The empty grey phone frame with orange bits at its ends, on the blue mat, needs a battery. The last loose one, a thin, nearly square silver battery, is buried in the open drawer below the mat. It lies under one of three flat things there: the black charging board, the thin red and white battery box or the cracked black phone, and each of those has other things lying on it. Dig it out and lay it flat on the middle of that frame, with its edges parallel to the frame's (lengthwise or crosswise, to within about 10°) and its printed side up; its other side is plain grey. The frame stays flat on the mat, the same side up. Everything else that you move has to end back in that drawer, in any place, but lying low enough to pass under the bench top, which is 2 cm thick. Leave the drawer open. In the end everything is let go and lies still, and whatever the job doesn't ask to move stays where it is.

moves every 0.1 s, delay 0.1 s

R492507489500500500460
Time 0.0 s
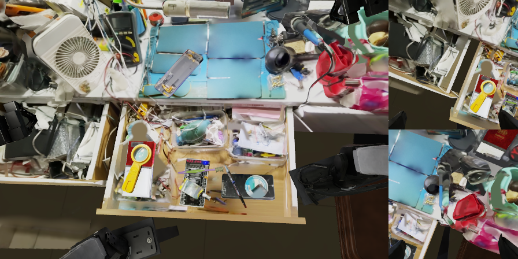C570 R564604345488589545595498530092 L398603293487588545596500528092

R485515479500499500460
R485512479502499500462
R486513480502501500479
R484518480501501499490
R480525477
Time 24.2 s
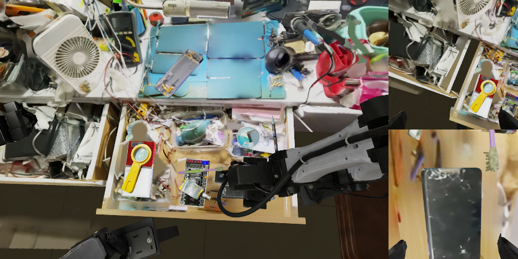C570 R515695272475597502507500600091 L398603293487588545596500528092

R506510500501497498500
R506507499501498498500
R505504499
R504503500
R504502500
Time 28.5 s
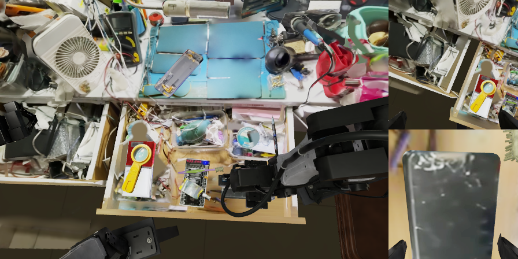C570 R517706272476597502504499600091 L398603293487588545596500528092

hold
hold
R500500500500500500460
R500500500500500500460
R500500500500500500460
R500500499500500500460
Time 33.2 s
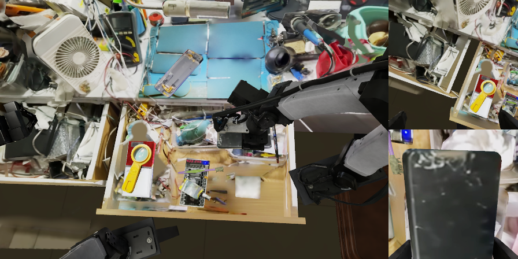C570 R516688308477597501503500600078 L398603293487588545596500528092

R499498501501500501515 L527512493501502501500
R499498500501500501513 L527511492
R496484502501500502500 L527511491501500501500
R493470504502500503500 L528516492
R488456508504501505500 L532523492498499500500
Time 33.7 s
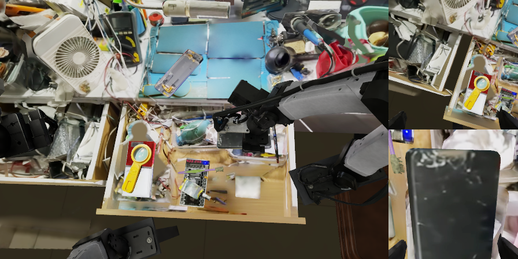C570 R517687308477597500503500600091 L408608291490588546598500522092

R483461512505501507500 L521516493499497500500
R489461512504501505500 L520515493499496500500
R499461509 L524518494499497501500
R500453512503500503500 L531522492499498500500
R495461512504499505500 L519515494500497501500
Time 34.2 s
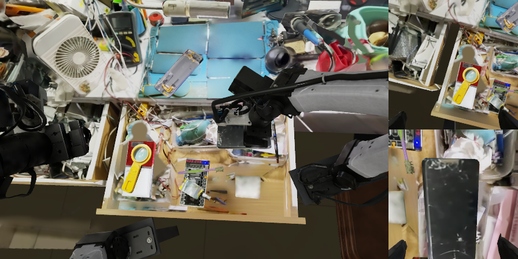C570 R517674309476597501504500600091 L422616289493590543598500517092

R500464516504499504500 L519515494500496501500
R509465518503499502500 L523517495500497501500
R512460523503499502500 L530522493
R505466519504498504500 L519515495500496500500
R506468518504497504500 L518516496500495500500
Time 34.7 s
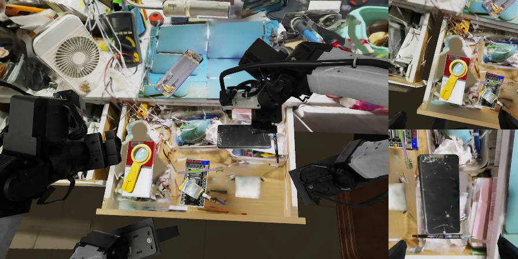C570 R521661315475597502506499600091 L434624286494591540599500513092

R511468518503497502500 L522518497500496501500
R513463522504497502500 L529524495498498501500
R508467520505497503500 L521521497498496502500
R506474516504497502500 L521521497498496502500
R507478513502497501500 L525522496499496502500
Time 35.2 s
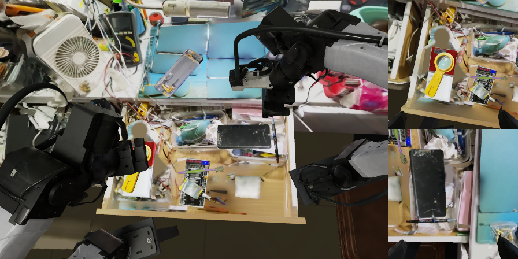C570 R527651322475597503506498600091 L446631285496592538599500511092

R508479514 L530524495499498501500
R504484512 L520519497500496501500
R502493505500498500500 L520519497500496501500
R501499500498498499500 L524520496500497502500
R501502497497499499500 L530525494499499502500
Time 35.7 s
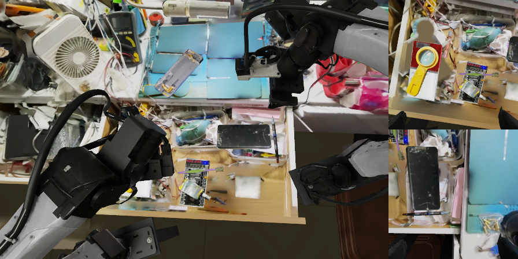C570 R530647325475597504504497600091 L458639283497593536600500509092

R501502498 L520520496499498502500
L521517497500498501500
L527515499
L535518498501500500500
L526512500
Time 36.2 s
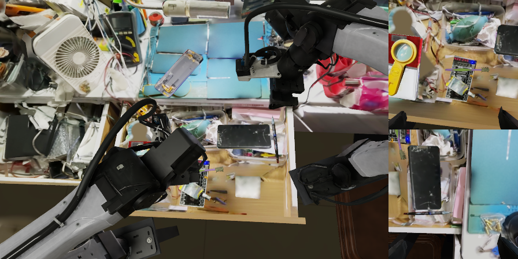C570 R530647325474597502504498600091 L471647281498594534600500506092

L526511500502499499500
L531513499502499499500
L537517498501500499500
L528511500
L529510500501499499500
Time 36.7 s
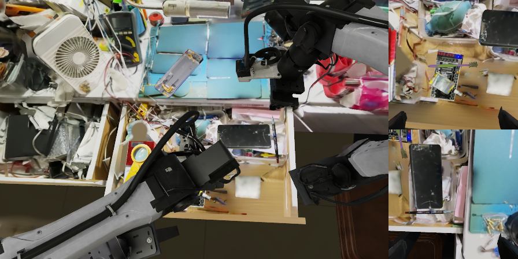C570 R530647325475597501504500600091 L483655279498595532600501504092

L534511500501500498500
L541517498
L530513498501500499500
L530513497500500498500
L534513498500501498500
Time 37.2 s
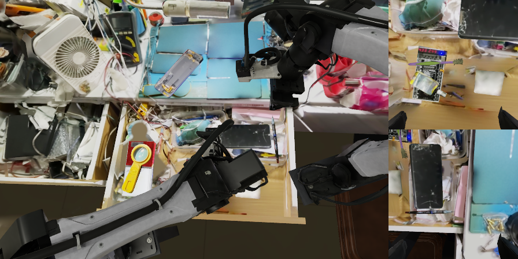C570 R530647324475597501504500600091 L494662277498595531600501502092

L541517496
L532514495499501499500
L531516496499501498500
L533518497499501497500
L538524495499502498500
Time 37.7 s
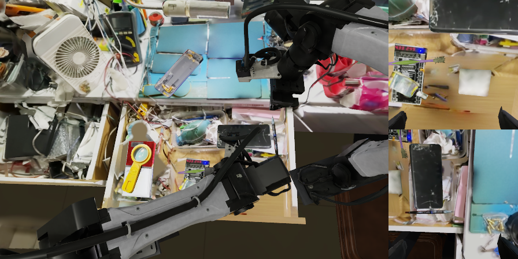C570 R530647324475597501504500600091 L507670276500596529600501499092

L528519494
L521524495499501499500
L516528497499501498500
L513532496498502500500
L508531494498502502500
